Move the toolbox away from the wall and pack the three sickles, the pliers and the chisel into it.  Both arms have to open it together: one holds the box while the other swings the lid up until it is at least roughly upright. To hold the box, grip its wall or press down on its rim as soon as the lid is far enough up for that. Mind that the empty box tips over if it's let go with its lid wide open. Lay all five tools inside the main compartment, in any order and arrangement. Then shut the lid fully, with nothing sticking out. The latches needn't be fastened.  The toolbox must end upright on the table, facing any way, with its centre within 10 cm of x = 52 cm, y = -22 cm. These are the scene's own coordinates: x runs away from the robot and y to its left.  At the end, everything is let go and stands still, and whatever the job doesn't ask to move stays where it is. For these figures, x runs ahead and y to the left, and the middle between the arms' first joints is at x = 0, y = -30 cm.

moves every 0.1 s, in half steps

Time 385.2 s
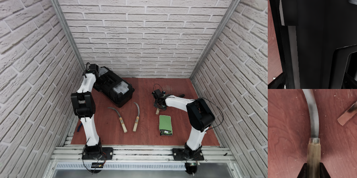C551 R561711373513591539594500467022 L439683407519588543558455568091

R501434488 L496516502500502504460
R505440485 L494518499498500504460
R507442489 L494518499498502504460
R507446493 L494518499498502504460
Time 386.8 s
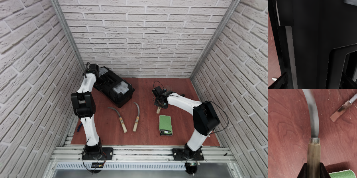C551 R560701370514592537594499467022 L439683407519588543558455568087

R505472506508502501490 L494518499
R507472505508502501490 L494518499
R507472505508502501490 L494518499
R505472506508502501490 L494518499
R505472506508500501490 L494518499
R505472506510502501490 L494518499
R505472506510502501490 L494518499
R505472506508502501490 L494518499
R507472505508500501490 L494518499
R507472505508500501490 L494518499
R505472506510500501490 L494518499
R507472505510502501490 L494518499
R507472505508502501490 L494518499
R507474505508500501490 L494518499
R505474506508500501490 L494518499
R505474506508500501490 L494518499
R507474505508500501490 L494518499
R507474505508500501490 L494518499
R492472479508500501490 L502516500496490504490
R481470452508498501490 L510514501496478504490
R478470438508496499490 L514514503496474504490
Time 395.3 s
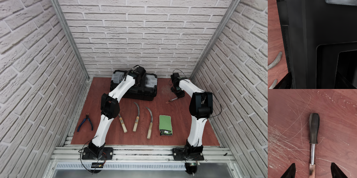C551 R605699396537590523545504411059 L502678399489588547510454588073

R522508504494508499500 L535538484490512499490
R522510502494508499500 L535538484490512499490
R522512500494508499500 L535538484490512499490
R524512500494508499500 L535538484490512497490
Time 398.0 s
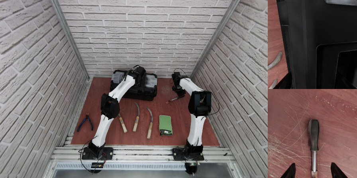C551 R609700399539590520541503409059 L502678399489588547510454588073

R501506494 L535538484490512499490
R501506494 L535538484492512497490
R502506496 L535538484492512497490
R514532503 L548538475490512499490
R527558511 L563538467490514499490
R530564515498498500500 L567538463490516497490
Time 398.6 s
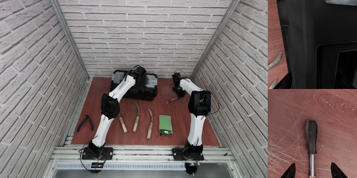C551 R612705398539590517540500408059 L503678399489588547511454588073

R528568519 L574538458490516497490
R521562524504494502500 L578538454490518499490
R511548525506494501500 L568538457490516499490
R506536521506494501500 L560538462490516499490
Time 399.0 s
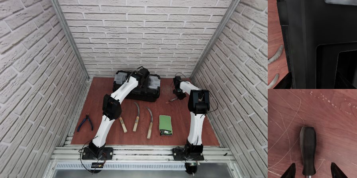C551 R616714399540590516540499408059 L508678396490587548512453587073

R502526518504496504500 L543538473490514499514
R500522516504496504500 L529538485490510499500
R499516512504496504460 L518538496492508499507
R497512510502496504460 L494532505492502503500
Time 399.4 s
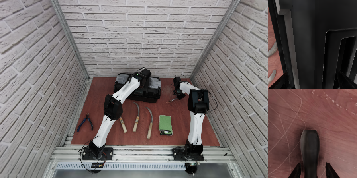C551 R617717401540590517540500408034 L513680396495587549512452587083

R488478503502496504460 L480524500492500505504
R482448498502496504474 L474524501491498507505
R476422496502498504474 L472524503493498507500
R473394493504498504474 L472522505495498509507
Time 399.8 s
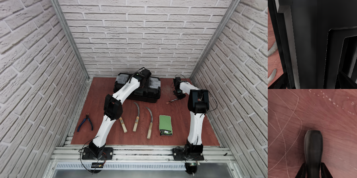C551 R617716399540591514540496409026 L513681396496588548512453587088

R470368501510498503490 L471518507495498507508
R466354503514498503490 L472518505495498509505
R474378505514498503490 L474496505501498506500
R482410504512500503490 L476472504507498505500
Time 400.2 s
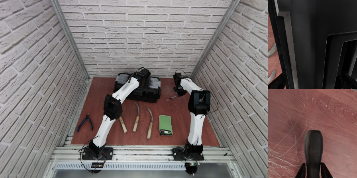C551 R614704399540591515541497409026 L512681397496588548511453587094

R490440499508500503490 L474450501513498505500
R492454501508500503490 L470432497517498504500
R491454507510500503490 L467418495521498504500
R491454513512500503490 L468422497520498502500
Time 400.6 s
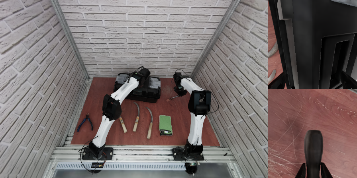C551 R614703397540591513541495409026 L511678396496587550511451586094

R491454513514498503490 L465434494520498502500
R491452515514498503490 L463452490516498502500
R491454515514498503490 L463462488517498504500
R491454515514498503490 L469460493518498502500
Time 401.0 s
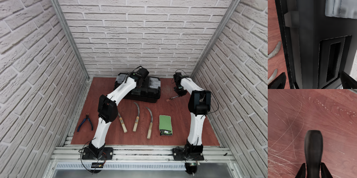C551 R614703397540591513541495409026 L508673393496584554510447584094

R491454515514498503490 L470458497518498502500
R491454515514498503490 L472456497518498500500
R491454515514498503490 L474458497516500502500
R491454515514498503490 L471460495516500502500
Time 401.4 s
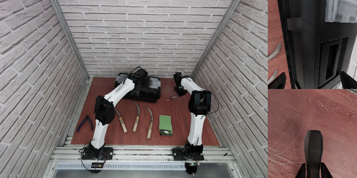C551 R614701397540591514541496409026 L506671392496582557510444582094

R491460513512498503490 L474462497514498503500
R491474511508498503490 L478466498512498503500
R493490509 L480468502512498503500
R493498507 L480474502510498503500
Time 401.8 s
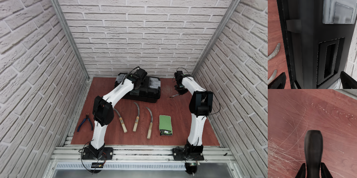C551 R613697398540590518541500409026 L505670392497581559510442581094

R492498505 L480474500508498503500
R492498505 L480472500508498503500
R492498505 L480470500508498503500
R492500505 L480470500508498503500
R492500505 L480472500508498503500
R492498505 L480472500508498503500
R492498505 L480470500508498503500
R492500505 L480470500508498503500
R492498505 L480472500508498503500
R492498505 L480472500508498503500
R492498505 L480472500508498503500
R492500505 L480472500508498503500
R492500505 L480470500508498503500
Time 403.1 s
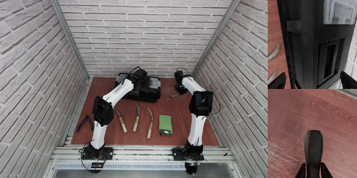C551 R613697398539590518541500409026 L505669392496580559510441580094

R492498505 L482474500508498503500
R494498505 L486482501506500503500
R494498505 L490494501
R494500505 L490500503
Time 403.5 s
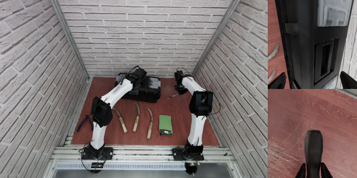C551 R613697399539590518541500409026 L504667391496579561510439579094

R494500505 L492498503
R494500505 L492498503
R494500505 L492498501
R494500505 L492498503
R494500503 L492498503
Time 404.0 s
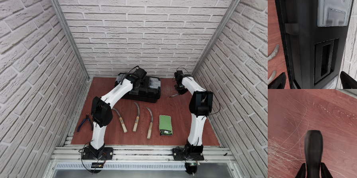C551 R613697399539590518541501409026 L504667391496579561510439579094

L492498503
L492498503
L492498501
L492498503
R493492475500490500490 L462494506502510502500
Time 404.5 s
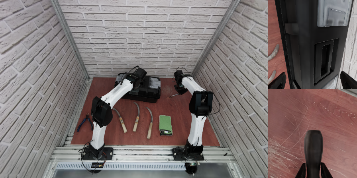C551 R612697399538591519541501409026 L504667391496579561510439579094

R485484451500478502490 L435490509502522502500
R480480438500472502490 L424486508502528500500
R471474437502466504490 L423472516506534495500
R464480441506464503490 L435472517508540495500
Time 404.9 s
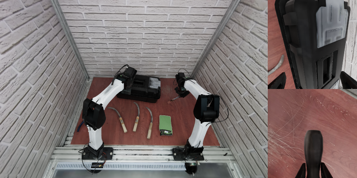C551 R609693388534591523553502415026 L490666392501579561519440577094

R459494436502462504490 L445482512506544495500
R449502437502466502490 L447488512504544496500
R442504444502468502490 L449488511504544496500
R436506444502472502490 L449486509504544496500
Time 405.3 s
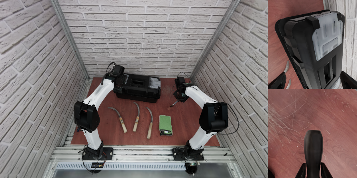C551 R601691377529591529566503425026 L478664394512579560530439573094

R452508459502480502490 L466488505504538496500
R452510461502484500490 L466488503504538496500
R448512459502484500490 L462488502504538496500
R436516448502484500490 L452488501504540496500
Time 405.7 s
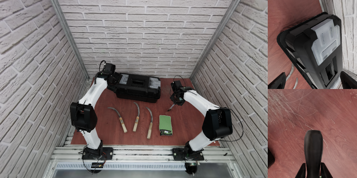C551 R591690370524591534575505434026 L469663396522578559540438568094

R451512457502490500490 L460488498502534498500
R454512461502492500490 L462486498502536498500
R452514461502494498490 L464484502504538496500
R443520450502492496490 L456490505502542496500
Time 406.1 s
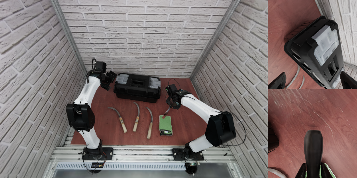C551 R580690363519591537581507441026 L460659396530576558548436560094

R457518458502494496490 L462506506500534496500
R462518460501496494490 L469526507496536496460
R460518460501498494490 L477538506493538495460
R449520453501494492490 L471538511495540494476
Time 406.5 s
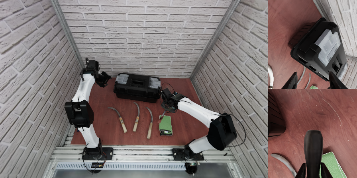C551 R569691357516590540585508448026 L453661398537576553556436553054

R461520458501496492490 L475532509497532494500
R466522459501498492490 L479542508497534494500
R464522462501498492490 L487550511499536494500
R453524457501496490490 L486560520499540492500
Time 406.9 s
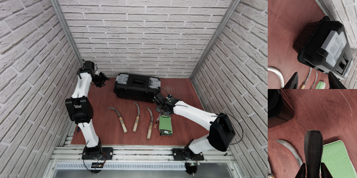C551 R558692351513590542589509454026 L448666400544577547563436544052

R464526463499496490490 L488554515497532492500
R465532469499498488490 L488558515497532492500
R461538472497496488490 L490558515499534492500
R447538469499494486490 L488566519501536492500
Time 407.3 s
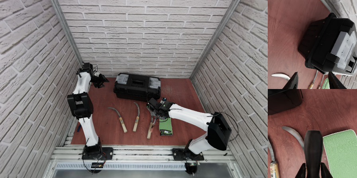C551 R549695345510590542592508460026 L444674404550577540569437535052

R454530479499494490490 L490560515499530492500
R452528485501496490490 L498544502497520490500
R450532487501496490490 L506520497497512490500
R440540482499492490490 L508504497499508490500
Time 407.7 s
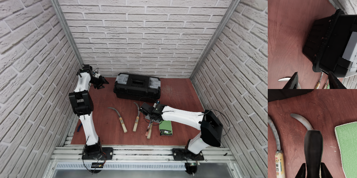C551 R538698340509590542594506467026 L443680405554577535572437529052

R454538483499492490490 L506504499499506492500
R463550490501496490490 L506506499499504492500
R465564494501496492490 L504510500497504490500
R459578492501496492490 L504510500497502490500
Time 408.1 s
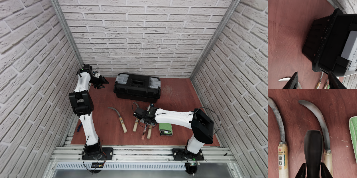C551 R530704337508591541596504472026 L443679405554577535572436528052

R467582495501496492490 L506510499497502490500
R480582500501498494490 L504510500497502490500
R494570505 L504510500497502490500
R504562504503502494490 L504510500497502490500
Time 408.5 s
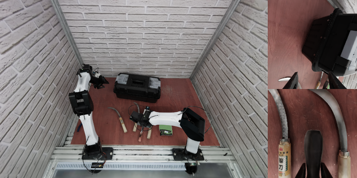C551 R524712337507591541597504475026 L443679405554576535572436528052

R514550499501502492520 L504510500497502492500
R516540498501502492520 L504510500497502492500
R520534498501502490517 L502512500495502492500
R524534496499502488500 L502512500495502492500
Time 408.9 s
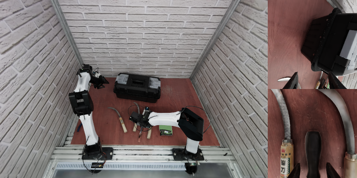C551 R523714337505591542597507475044 L444679405555576535572436527052

R527534493499502486500 L502512500495500492500
R527534493499502486500 L500512500495500494500
R526504495498496484500 L500512500495500494500
R524474498498490482500 L500512500495500494500
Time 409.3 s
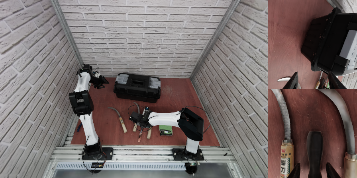C551 R523713337505591542597506475044 L444679405555576535571435527052

R520446500498486480500 L500512500495500494500
R513424513502474480500 L500512500495500494500
R515416525502466478500 L500512500495500494500
R522442522501468474500 L500510500497500494500
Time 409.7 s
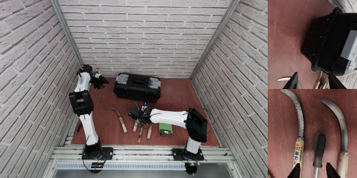C551 R520700339501590544599504487044 L443680405556575534571435528052

R525452530501464470540 L502506500
R526456538502458466540
R523448546504452465532
R517442552507448469511
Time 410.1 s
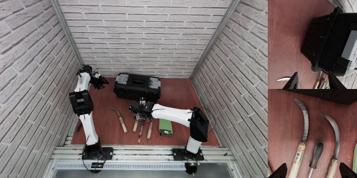C551 R519691345501589545600495507090 L443680405557575534570434528052

R514442553509446469506
R512444553509446469500
R508446554509446471500
R508448555509446473500
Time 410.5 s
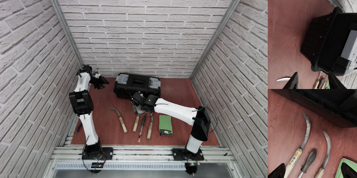C551 R519680353497587550594485531093 L444680405557575534570434528052

R506454556509444473500
R504456554509444475500
R497460553510442479500
R491464551508442481500
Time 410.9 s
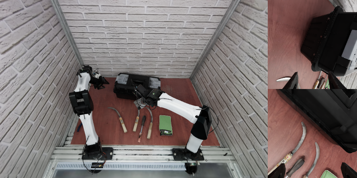C551 R519672361492584554581474552093 L444681405557575533569434528052

R488470556509440485500
R482472560511440489500
R480486562509440491500
R477494565509438493500
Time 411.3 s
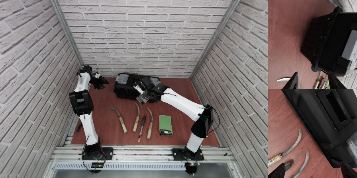C551 R520665369482582555564467570093 L444681405557575534569434528052

R471506567508438495500
R467520572506436495500
R465536570504438496500
R466544564502442496500
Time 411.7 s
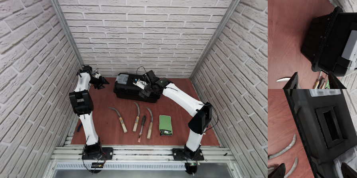C551 R519662379471580553546463581093 L444681405557575534569434528052

R469540549502450498500
R470536541500458500500
R471534535500466502500
R473534533498472502500
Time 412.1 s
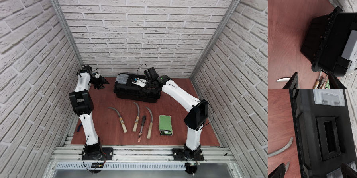C551 R517664385461579548528461588093 L444681405557575534569434528052

R479538528498476500500
R483538526496480500500
R484540524496482500500
R487542526494484501500
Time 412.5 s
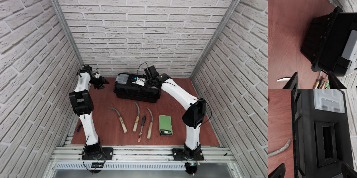C551 R515664388457578546521459589093 L444681405557575534569434528052

R488544523494484501500
R490544517492488501500
R491544511492492499500
R491540507492494499500
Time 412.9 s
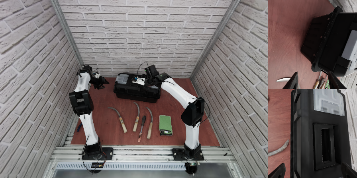C551 R515664390455577545517458589093 L444681405557575534569434528052

R491540507492496499500
R492542505490496499500
R492544505490496499500
R492544505490496499500
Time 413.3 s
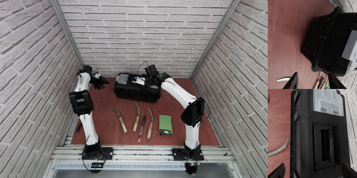C551 R515664390455577545517458589093 L444681405557575534569434528052

R493546507490496499500
R493546507490496499500
R493544507490496499500
R493544507490496499500
R493544507490498501500
R493544507490498501500
R493544507490498499500
R493544507490498499500
R493544507490498499500
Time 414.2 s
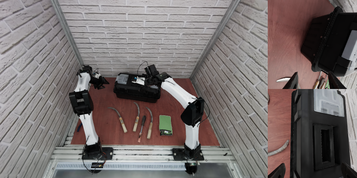C551 R515664390455577544516458589093 L444681405557575534569434528052

R493546507490498499500
R495546507490498499500
R494540505492498499500
R496528504494498501500
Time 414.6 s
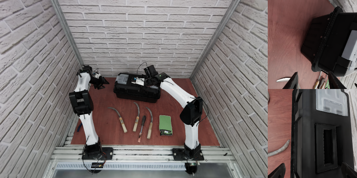C551 R514666390455578543516460590093 L444681405557575534569434528052

R498526502
R498526504
R498526504
R498526504
R498526504
R491548513488498501500
R484570522482498504500
R477586527480498504500
